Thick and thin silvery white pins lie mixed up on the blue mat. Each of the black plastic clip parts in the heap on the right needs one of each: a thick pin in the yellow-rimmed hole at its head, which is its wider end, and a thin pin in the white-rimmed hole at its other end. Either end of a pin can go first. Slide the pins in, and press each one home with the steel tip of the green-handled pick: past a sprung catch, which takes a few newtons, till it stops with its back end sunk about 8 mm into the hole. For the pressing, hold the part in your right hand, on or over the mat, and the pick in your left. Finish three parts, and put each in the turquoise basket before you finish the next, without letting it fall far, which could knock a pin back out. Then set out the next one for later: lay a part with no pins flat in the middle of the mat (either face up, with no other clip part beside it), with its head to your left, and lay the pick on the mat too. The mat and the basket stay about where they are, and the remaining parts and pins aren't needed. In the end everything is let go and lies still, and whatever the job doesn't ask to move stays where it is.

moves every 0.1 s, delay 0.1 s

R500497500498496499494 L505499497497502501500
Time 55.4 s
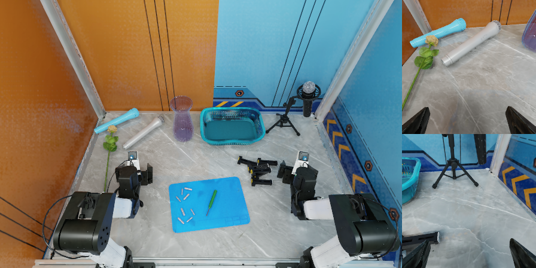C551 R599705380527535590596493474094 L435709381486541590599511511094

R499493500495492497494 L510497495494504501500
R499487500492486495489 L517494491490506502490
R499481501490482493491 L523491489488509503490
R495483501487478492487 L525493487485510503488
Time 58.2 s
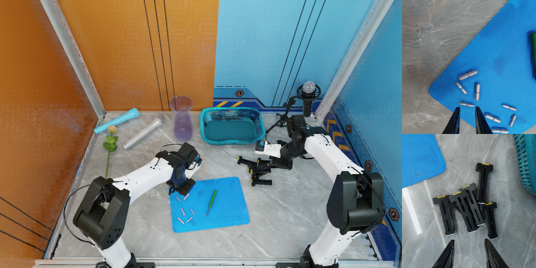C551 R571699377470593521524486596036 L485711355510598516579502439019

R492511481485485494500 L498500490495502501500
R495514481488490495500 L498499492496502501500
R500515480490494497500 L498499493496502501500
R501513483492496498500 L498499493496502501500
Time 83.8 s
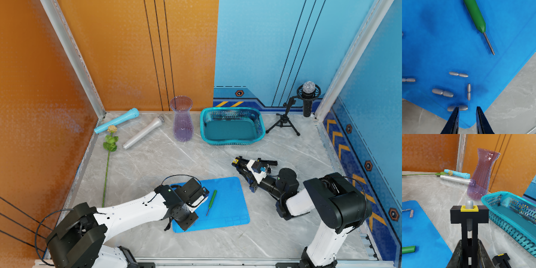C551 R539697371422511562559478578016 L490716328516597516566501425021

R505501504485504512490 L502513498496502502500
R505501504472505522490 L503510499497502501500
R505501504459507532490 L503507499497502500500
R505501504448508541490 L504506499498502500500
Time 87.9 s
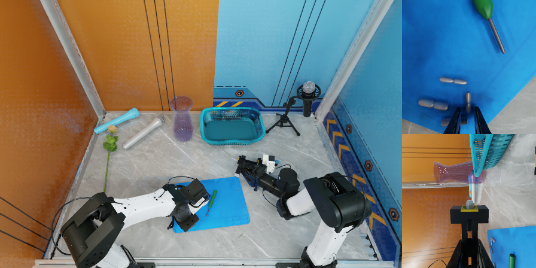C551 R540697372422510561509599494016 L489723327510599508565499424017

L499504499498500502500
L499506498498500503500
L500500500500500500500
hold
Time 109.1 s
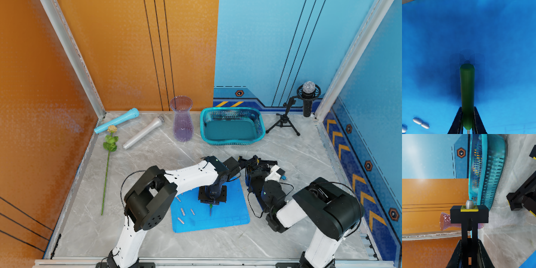C551 R548697376472510595505599491016 L513722345499600498599501490011

L501487500502428499490
L501487501502427499490
L501487501502426499490
L501491501502446499490
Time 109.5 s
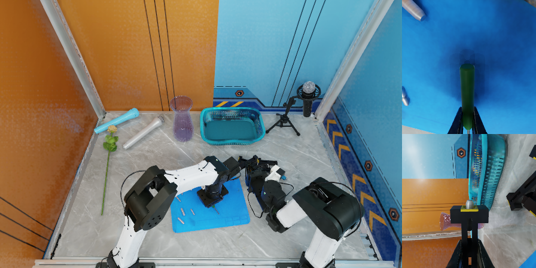C551 R548697376472510595505599491016 L512722345499600498585502553011

L501495501502466499490
L501498501501482499490
L500500500501491499490
L499503499501495500490
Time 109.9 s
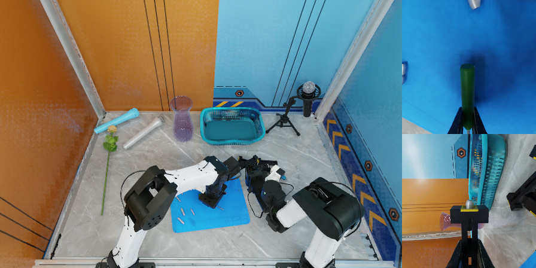C551 R548697376472510595505599491016 L513722345500600499555501583011

L498506498500497500490
L499504499
L499503499
L498501498
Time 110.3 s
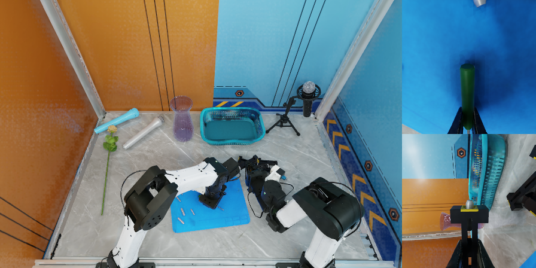C551 R548697376472510595505599491016 L513723345501600499552500585011

L497501498
L497501497
L497500498
L497500498
L497500498
L497500498
L497500498
L497500497
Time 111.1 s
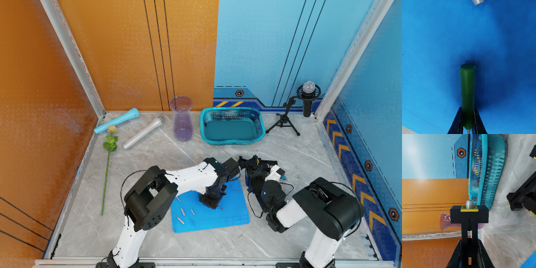C551 R548697376472510595505599491016 L513723345502600500552500585011

L497500498
L497500498
L497500498
L497500498
L497500498
L498500498
L498500498
L498500498
L498500498
L498500498
L498500498
L498500498
L498500498
L498499499
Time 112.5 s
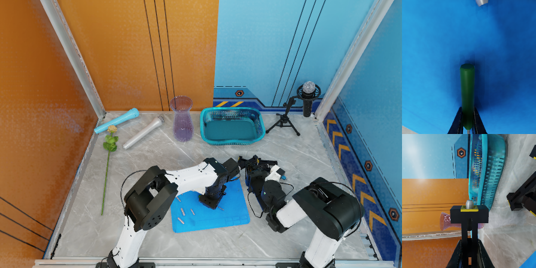C551 R548697376472510595505599491016 L513723345501600499551500586011

hold
hold
R510500504500503500490 L500499500500500500517
R519500508500506500490 L500499500500500500517
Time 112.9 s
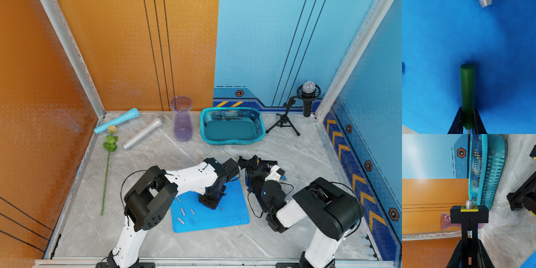C551 R548697377472510596505599491016 L513724345501600499551501586012

R517500507500505500490 L500499500501500500514
R509500503
hold
hold
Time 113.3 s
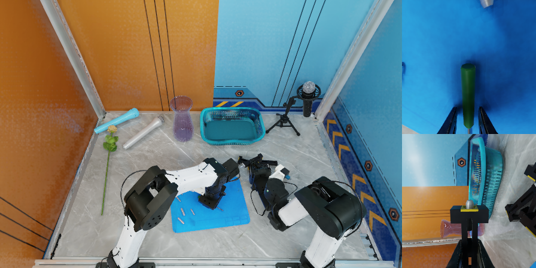C551 R553697379477510597504599491016 L512724345500600499551501586026

L501493501
L501488501
L500482501
L501477501
L503474503
L504475504
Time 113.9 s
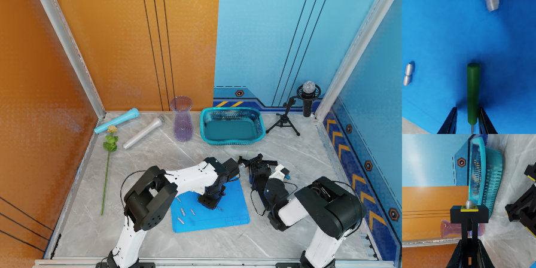C551 R553697379477510597504599491016 L512722344499600497551503586026

L503481503502524498500
L502486503501548498500
L503488503501568498500
L504489504501578497500
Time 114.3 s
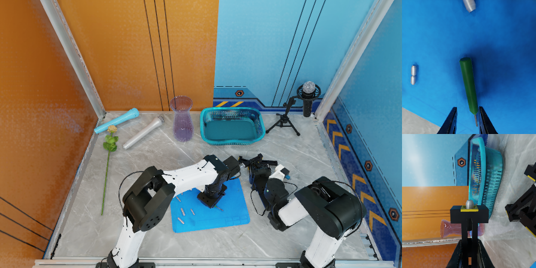C551 R553697379477510597504599491016 L512719344498600497569503572026

L505489505502583497500
L505490505502586496500
L505490505502588496500
L505490506502589496500
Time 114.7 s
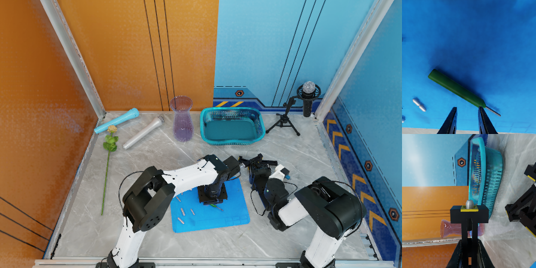C551 R553697379477510597504599491016 L512719343498600496600502505026

L505490506502589496500
L505490506502589496500
L505490506502588496500
L505490506502589496500
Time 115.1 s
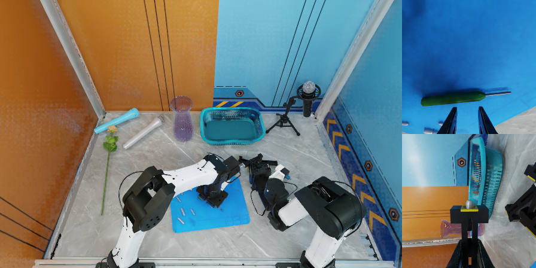C551 R553697379477510597504599491016 L512719343497600496571499430026

L506490506502589496500
L506490506502589496500
L507491507502568494500
L507493507502548492500
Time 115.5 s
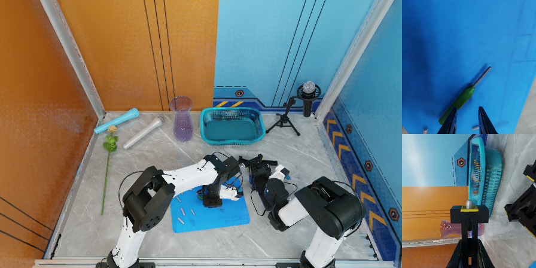C551 R553697378477510597504599491016 L511719343496600496498496400027

L508496507502533488500
L510499506501526485500
L511500507501523483500
L514499510501522481500
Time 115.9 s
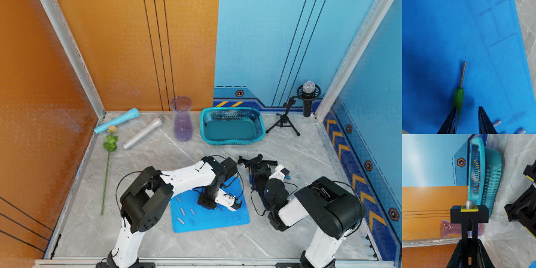C551 R553697378477510597504599491016 L510720342499600495464495407027

L515498509501517484500
L515498508501511488500
L514498507502507491500
L511497505501504493500
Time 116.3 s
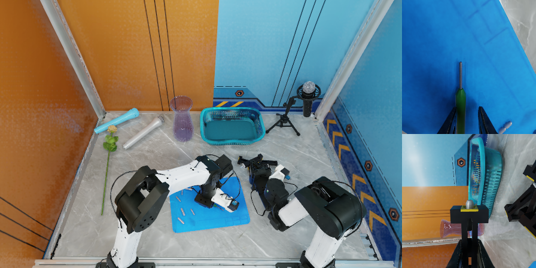C551 R553697378477510597504599491016 L511720343508600495452499412027

L509497504501503493500
L509497504500502494500
L509497504501502494500
L509495505501502494500
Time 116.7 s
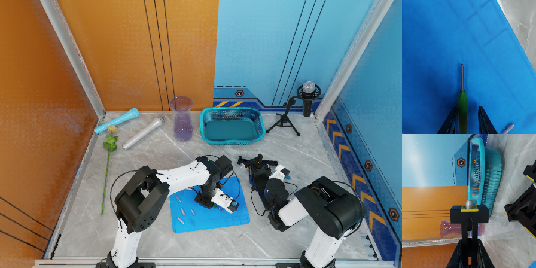C551 R553697378477510597504599491016 L511721343509599494450500413027

L509495505501502494500
L509495505501502494500
L509495505501502494500
L509495505501501494500
L509495505501501494500
L509495505501501494500
L509495505501501494500
L509495504501501494500
L507496504501501495500
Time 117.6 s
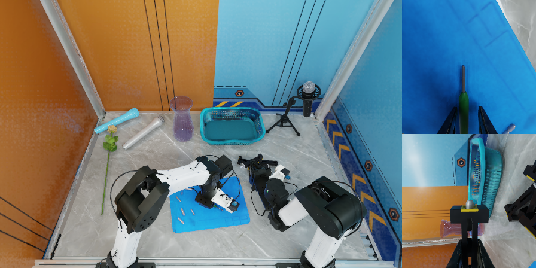C551 R553697378477510597504599491016 L512721343510599495450500414027

L505496504501501496500
L503496503
L502496503
L502496503
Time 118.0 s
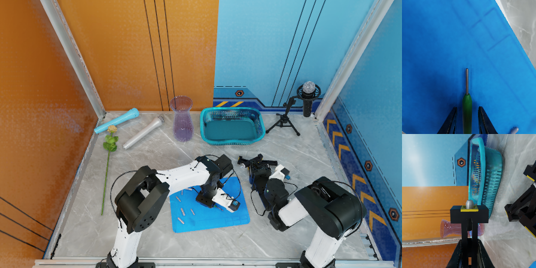C551 R553697378477510597504599491016 L513721343512599495449502414027

L502496503
L502496502
L502496502
L502496502
L501497505
L501497507
L500499506500500499500
L501502504499500500500
L501504502
L501506501498501501500
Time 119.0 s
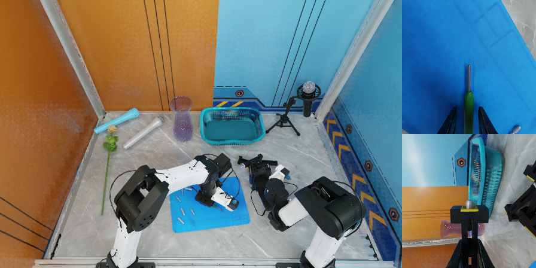C551 R553697378477510597504599491016 L513721344513599495449502414027

L501508501
L500510501497500502500
L500512500497500502500
L500513500497500502500
L500512500497500502500
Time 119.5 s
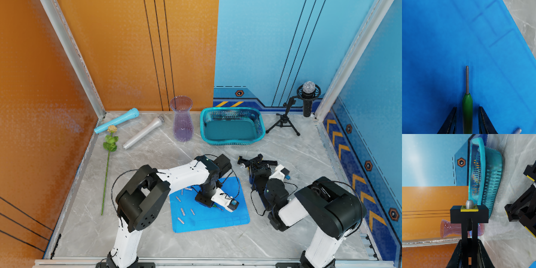C551 R553697378477510597504599491016 L512722344512599494449501414027

L500512500497500502500
L499513500497500503500
L499513500497500503500
L499515499496500503500
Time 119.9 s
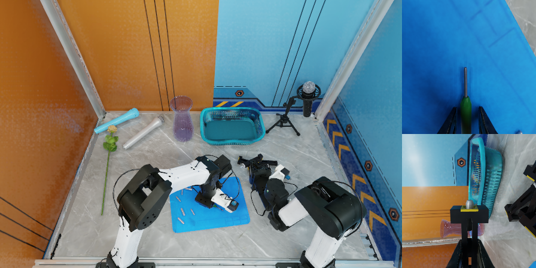C551 R553697378477510597504599491016 L512723344511599492449499414027

L500500500500500500500
hold
hold
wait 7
L500500500500500500473
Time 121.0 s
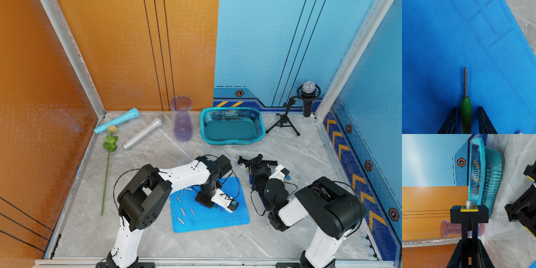C551 R553697378477510597504599491016 L512723344511599492449499414027

L500500500500500500473
L499500499499500501490
L498500499499500501490
L498500499499500501490
L499500499
L498493499
L498486499
L499481499499492501490
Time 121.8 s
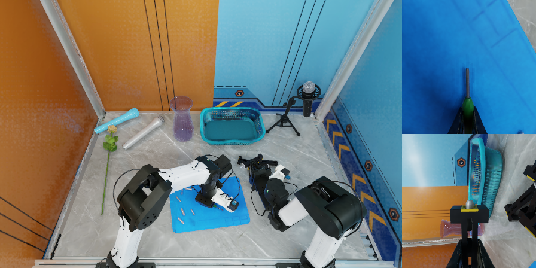C551 R553697378477510597504599491016 L512723344511599493449499414011

L500477500500484500490
L502475502501477499490
L503474503501474499490
L502476502501472500490
